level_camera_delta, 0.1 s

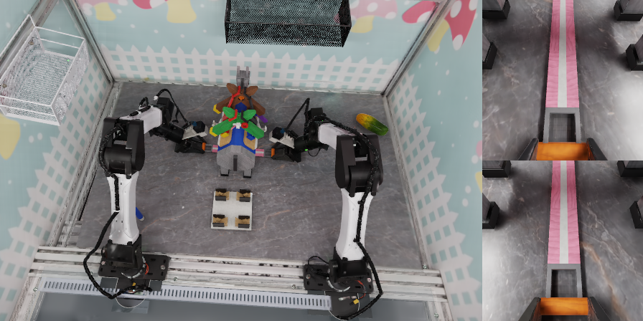R 138 929 561, -77 64 7, 9 0 100, 37. L -131 929 584, 78 63 -7, -9 0 -100, 37. Camera 944, 1 87 49, 100 -1 0

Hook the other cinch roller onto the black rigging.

R500500500500500500463 L500500500500500500463
